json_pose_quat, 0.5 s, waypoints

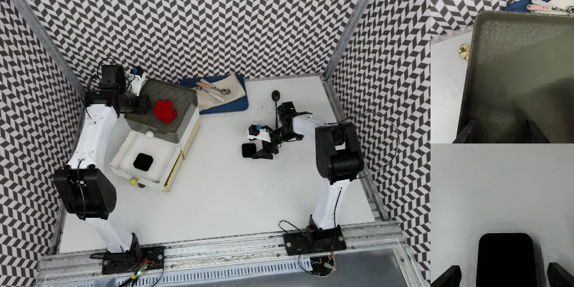R 363 -154 38, 3 73 -68, 100 -7 -2, 81. L 481 243 221, 58 -21 -79, -35 -94 -1, 43. Camera -116 29 942, 49 -3 -87, -9 -100 -2
{"right": {"position": [0.363, -0.154, 0.038], "rotation": [0.281, -0.672, -0.623, -0.285], "gripper": 0.081}, "left": {"position": [0.481, 0.243, 0.221], "rotation": [0.055, 0.930, -0.171, 0.320], "gripper": 0.043}}

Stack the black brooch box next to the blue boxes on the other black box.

{"right": {"position": [0.365, -0.146, 0.023], "rotation": [0.279, -0.670, -0.626, -0.285], "gripper": 0.082}, "left": {"position": [0.476, 0.245, 0.194], "rotation": [0.054, 0.943, -0.171, 0.281], "gripper": 0.044}}
